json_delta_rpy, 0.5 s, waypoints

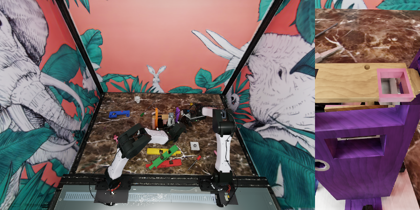R 417 -124 24, -2 91 -40, 100 1 -4, 0. L 380 -37 82, 91 4 -40, 5 -100 0, 8. Camera -129 56 874, 64 -1 -77, 1 -100 1

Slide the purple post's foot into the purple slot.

{"right": {"position": {"x": -0.5, "y": 10.7, "z": -1.8}, "rotation": {"roll": 0.1, "pitch": -0.4, "yaw": 0.6}}, "left": {"position": {"x": 0.0, "y": -0.1, "z": 0.1}, "rotation": {"roll": -0.1, "pitch": 0.0, "yaw": 0.0}, "grip": 0.05}}
